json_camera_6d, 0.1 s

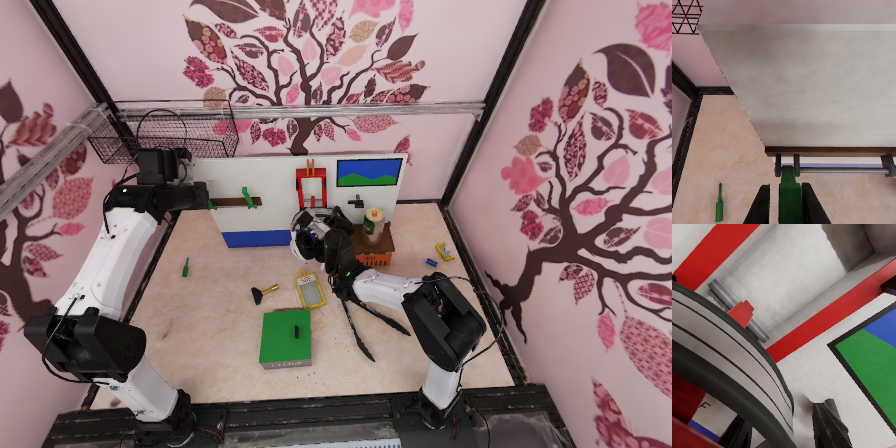R -10 -29 788, -6 -75 66, 63 -55 -56, 39. L -373 -82 732, -6 -15 99, 100 -4 6, 19. Camera 817, 1 -66 -75
{"right": {"position": [-0.010, -0.029, 0.788], "rotation": [-0.777, -0.380, -0.502, 0.626, -0.547, -0.555], "gripper": 0.039}, "left": {"position": [-0.373, -0.082, 0.732], "rotation": [-0.030, -0.987, -0.156, 0.998, -0.039, 0.056], "gripper": 0.019}}

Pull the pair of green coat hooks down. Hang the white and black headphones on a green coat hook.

{"right": {"position": [-0.010, -0.031, 0.788], "rotation": [-0.779, -0.372, -0.504, 0.623, -0.546, -0.561], "gripper": 0.039}, "left": {"position": [-0.373, -0.081, 0.733], "rotation": [-0.030, -0.987, -0.156, 0.998, -0.039, 0.056], "gripper": 0.014}}
